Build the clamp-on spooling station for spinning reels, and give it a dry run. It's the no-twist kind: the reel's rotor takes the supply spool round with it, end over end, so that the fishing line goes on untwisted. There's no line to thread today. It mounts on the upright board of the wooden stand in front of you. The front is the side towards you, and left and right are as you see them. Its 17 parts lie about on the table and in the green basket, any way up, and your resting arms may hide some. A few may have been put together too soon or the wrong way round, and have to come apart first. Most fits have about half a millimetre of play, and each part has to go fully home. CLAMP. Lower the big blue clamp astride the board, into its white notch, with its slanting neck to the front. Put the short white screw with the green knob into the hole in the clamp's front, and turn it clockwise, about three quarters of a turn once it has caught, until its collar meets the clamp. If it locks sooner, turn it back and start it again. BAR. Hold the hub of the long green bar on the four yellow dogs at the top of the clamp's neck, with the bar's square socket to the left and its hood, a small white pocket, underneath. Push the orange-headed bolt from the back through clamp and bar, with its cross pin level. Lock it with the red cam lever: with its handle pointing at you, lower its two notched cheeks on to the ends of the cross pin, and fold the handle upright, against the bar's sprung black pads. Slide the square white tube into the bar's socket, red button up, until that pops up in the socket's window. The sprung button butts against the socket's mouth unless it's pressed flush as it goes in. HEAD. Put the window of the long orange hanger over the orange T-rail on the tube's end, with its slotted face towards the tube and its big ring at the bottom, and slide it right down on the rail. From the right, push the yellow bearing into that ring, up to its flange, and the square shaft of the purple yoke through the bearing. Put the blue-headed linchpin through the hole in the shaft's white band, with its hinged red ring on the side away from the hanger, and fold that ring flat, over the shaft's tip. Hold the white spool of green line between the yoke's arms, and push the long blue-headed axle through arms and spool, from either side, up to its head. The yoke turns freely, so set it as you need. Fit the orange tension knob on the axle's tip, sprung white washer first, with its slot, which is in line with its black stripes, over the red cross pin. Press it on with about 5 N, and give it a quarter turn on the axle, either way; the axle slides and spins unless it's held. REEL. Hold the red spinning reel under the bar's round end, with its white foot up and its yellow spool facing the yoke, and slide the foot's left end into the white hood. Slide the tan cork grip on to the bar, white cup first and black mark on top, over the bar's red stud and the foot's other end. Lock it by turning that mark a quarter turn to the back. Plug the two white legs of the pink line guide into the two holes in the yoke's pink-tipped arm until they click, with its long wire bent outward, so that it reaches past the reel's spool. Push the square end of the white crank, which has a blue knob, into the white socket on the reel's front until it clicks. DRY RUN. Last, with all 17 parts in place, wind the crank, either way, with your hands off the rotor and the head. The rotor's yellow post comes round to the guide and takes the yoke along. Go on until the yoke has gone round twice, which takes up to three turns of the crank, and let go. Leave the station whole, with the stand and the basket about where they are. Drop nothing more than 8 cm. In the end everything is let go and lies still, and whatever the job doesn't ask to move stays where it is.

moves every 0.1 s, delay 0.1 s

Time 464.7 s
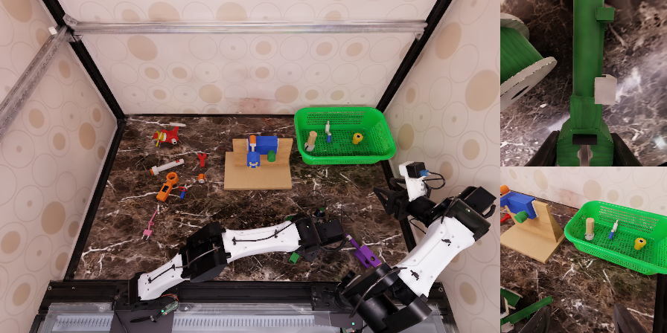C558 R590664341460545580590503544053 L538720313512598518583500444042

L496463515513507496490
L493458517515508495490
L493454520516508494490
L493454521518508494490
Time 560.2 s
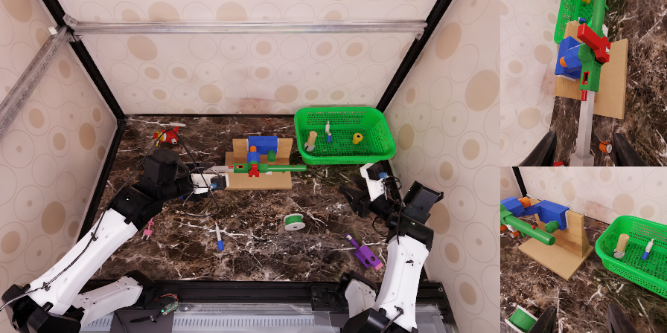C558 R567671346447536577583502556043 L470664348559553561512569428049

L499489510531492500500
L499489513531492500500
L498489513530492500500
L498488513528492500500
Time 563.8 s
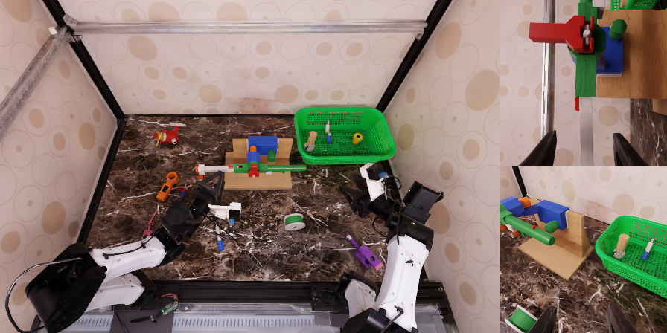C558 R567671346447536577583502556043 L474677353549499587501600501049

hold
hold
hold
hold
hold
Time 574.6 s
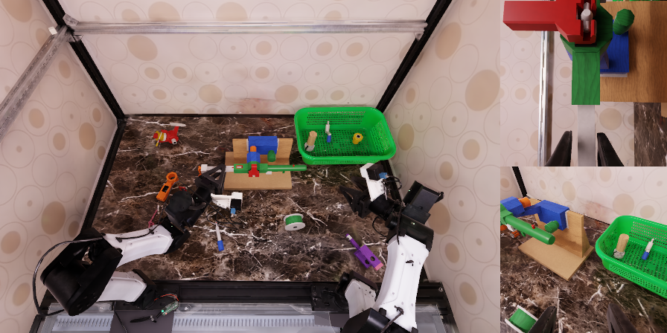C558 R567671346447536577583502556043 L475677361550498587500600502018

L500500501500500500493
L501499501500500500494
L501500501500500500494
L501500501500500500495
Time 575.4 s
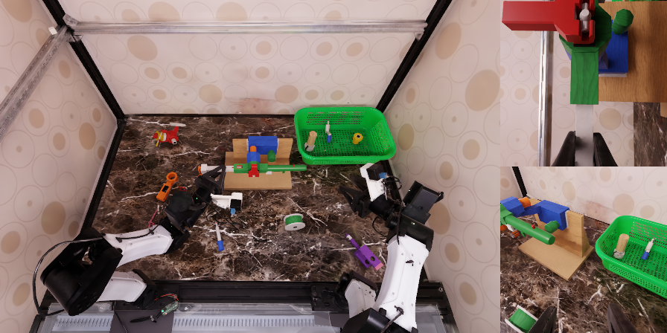C558 R567671346447536577583502556043 L475677361550498587500600502014

hold
L503499501
L506498500500501499500
L509497500
L511496501500502498500
L513495501499503498500
L512496501499503498500
L513495500499503498500
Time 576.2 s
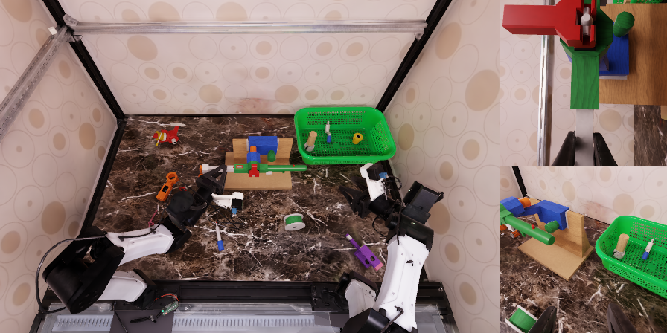C558 R567671346447536577583502556043 L476677361550498586501600502014

L514494500500503498500
L515494500500504498500
L515494500500504498500
L516494500500504499500
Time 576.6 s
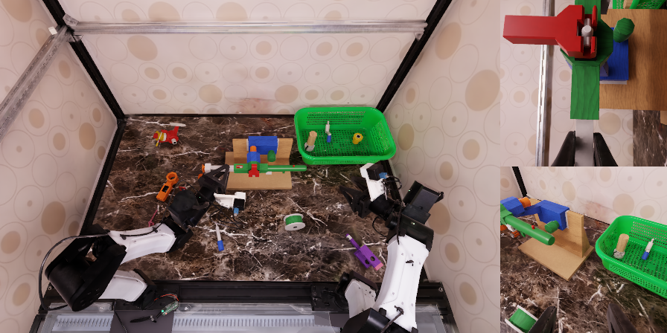C558 R567671346447536577583502556043 L478677361551498586502600501014

L516495500500504499500
L500500500500500500500
hold
hold
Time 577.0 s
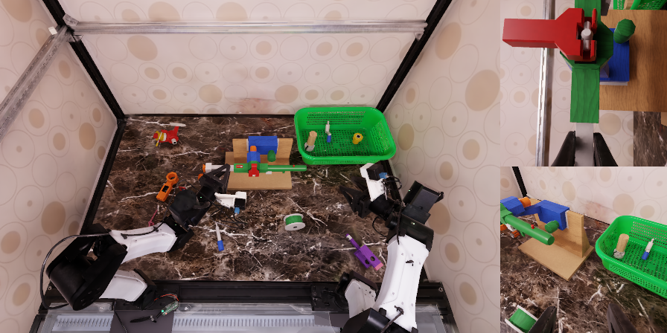C558 R567671346447536577583502556043 L479676361551498586502600501014

L502500499
L501501498
L500501498
L500502498
L500501498
L500501498
L500501498
L501501498
L502500499
L502500499
L502500499
L502500499
L502500499
L502500499
L502500499
L502500499
L502500499
L504501499499503501500
L507501498498505501500
L508500497498506501500
L510497495498507500500
L511497494499507500500
L510499496498507500500
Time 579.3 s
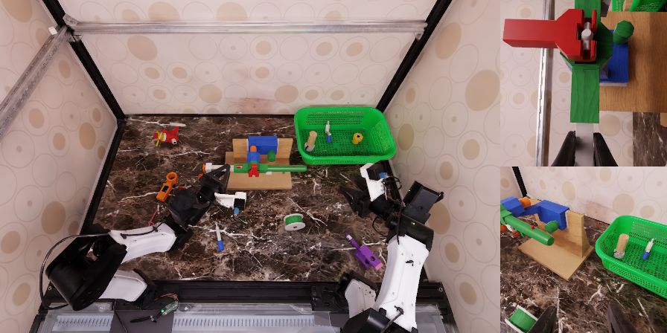C558 R567671346447536577583502556043 L479677361552499585502600501014

L510502497498507501500
L511502498498507501500
L511503499498507501500
L512503499498507501500
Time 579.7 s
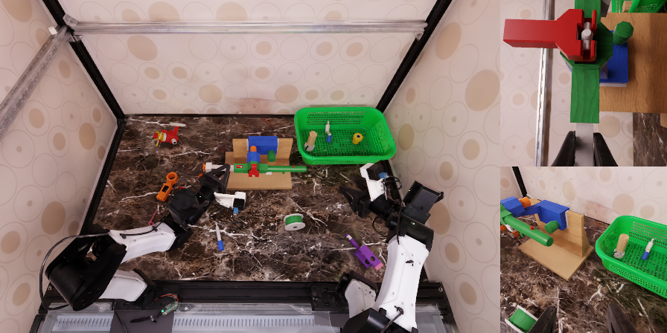C558 R567671346447536577583502556043 L479677361553499585501600501014

L512502499497507501500
L514500497498507501500
L515498495498507500500
L515496494499507500500
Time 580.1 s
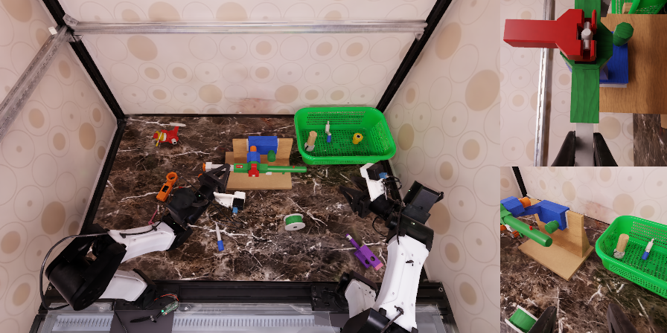C558 R567671346447536577583502556043 L478677362554499584502600501014

L514496494499507500500
L516497492499507500500
L518498490499508500500
L518498490499508500500
L518498490499508500500
L517498490499508500500
L517498491499508500500
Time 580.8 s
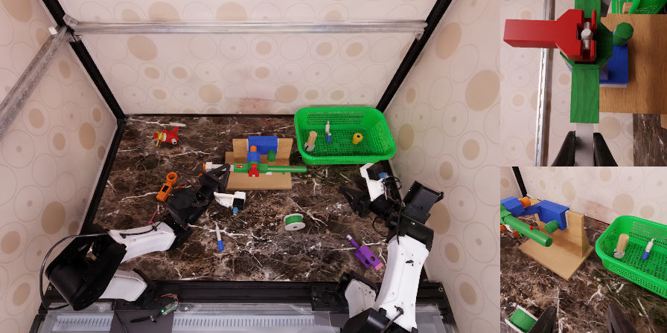C558 R567671346447536577583502556043 L479677362554499584502600501014

L517498491499508500500
L517498491499508500500
L517498491499508500500
L517498490499508500500
L517498490499508500500
L514498492499507500500
L511499493499505501500
L509499494499504501500
L506499496500502501500
L504499497
L504499496
L505499496
L505499496
L505499496
L504500497500501500500
L503500498
L503500498
L503500498
L503500498
L503500498
L503500498
L503500498
L503500498
L503500498
L506499498500504500500
L509497498500507500500
L509497498500507500500
L511496495500508500500
L513494493500510499500
L513497495500510499500
L512499496500510500500
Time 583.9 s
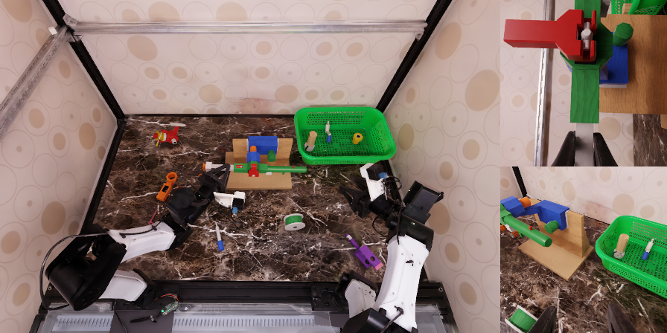C558 R567671346447536577583502556043 L478677362555499584502600501014

L513499497500510500500
L515500497500510500500
L516500497499510500500
L517501496498510501500
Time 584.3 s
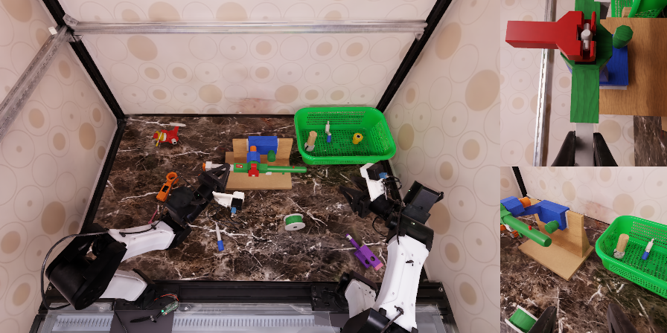C558 R567671346447536577583502556043 L479676362557498582502600501014

L518499495498510501500
L519496493499510500500
L521494491499511500500
L521494491499511500500
L522496489499512500500
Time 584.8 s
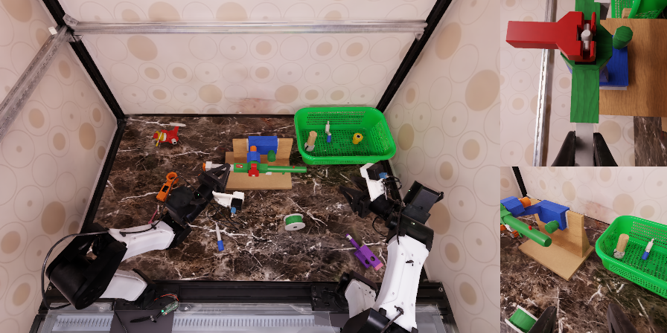C558 R567671346447536577583502556043 L479676362557498582502600501014

L523497486499512501500
L524498485499513501500
L523498485499512501500
L523498486499512501500
L523498486499512501500
L523498486499513501500
L523498486499513501500
L523498486499513501500
L523498486499513501500
L523498486499513501500
L519498488500510500500
L515498490500508500500
L512497492500506500500
L510497493500505500500
L507498495500504500500
L504497496501502500500
L504497496
L504497496
L504497496
L505497496
L505497496
L504499497
L503500498500501500500
L503500498
L503500498
L503500498
L503500498
L503500498
L503500498
L503500498
L503500498
L506499497500504500500
L509498497499507500500
L510498497499507500500
L512496495500509500500
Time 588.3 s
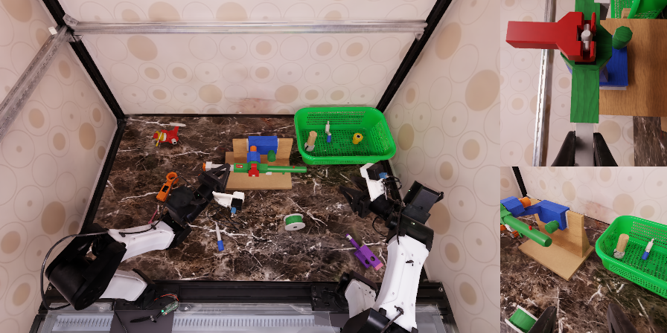C558 R567671346447536577583502556043 L479677362557499582502600500014

L514494492500510499500
L514494492500510499500
L513497494500510499500
L512499496500510499500
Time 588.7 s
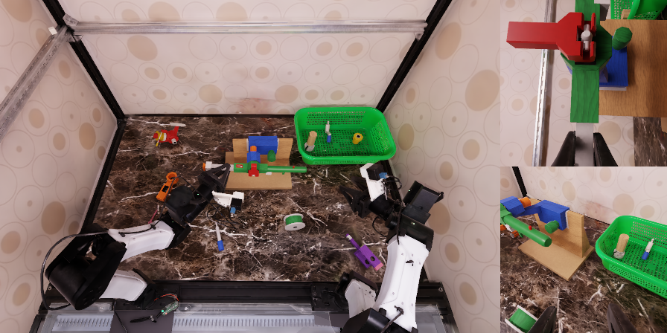C558 R567671346447536577583502556043 L479676362558499581502600500014

L514499496500511500500
L516500495500511500500
L518501495499511500500
L519501494498511501500
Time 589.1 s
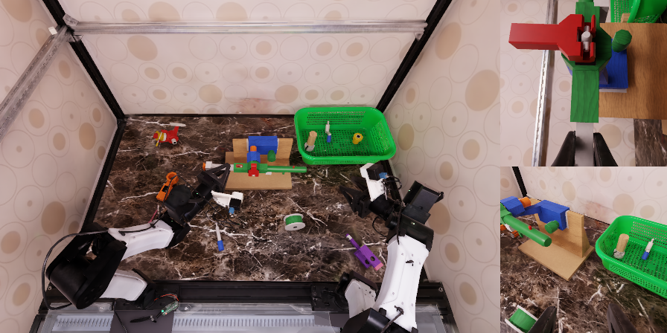C558 R567671346447536577583502556043 L479676362560498580502600501014

L520499492499511501500
L522497490499512500500
L523495489499512500500
L524494488499513500500
L525496486499514500500
L526497483499514501500
L527498482499514501500
L526498483499514501500
L526498483499514501500
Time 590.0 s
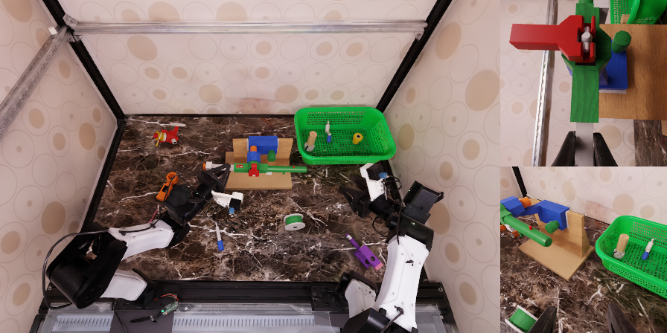C558 R567671346447536577583502556043 L479677362561498579502600501014

L526498483499514500500
L526498483499514500500
L526498483499514501500
L526498483499514501500
L526498483499514500500
L526498483499514500500
L520498487500511501500
L516497489500509500500
L513497491500507500500
L510497493500505500500
L508497495500504500500
L505497496501502500500
L503497498501501500500
L502497498
L503497497
L503497497
L503497497
L503497498
L503499498
L503500498500502500500
L503500497
L503500498
L504500497
L504500497
L503500497
L503500498
L503500498
L503500498
L506499496500504500500
L509498495499506500500
L510498495499507500500
L512497493499508500500
L514496491500510500500
L515495490500510500500
L515497491499511500500
L515500492499511500500
L518500492499512500500
L520501492499513500500
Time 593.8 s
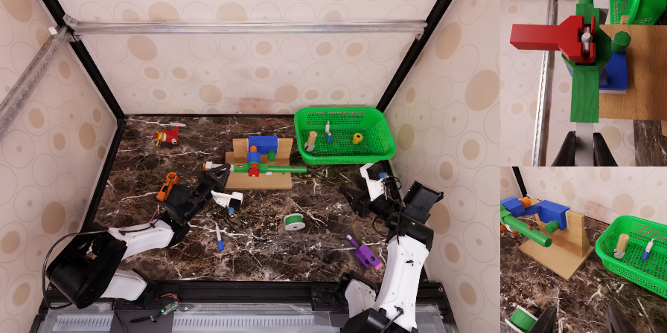C558 R567671346447536577583502556043 L479677362561498579502600501014

L522501490498514501500
L525502489498515501500
L525499488498515501500
L526497486499515500500
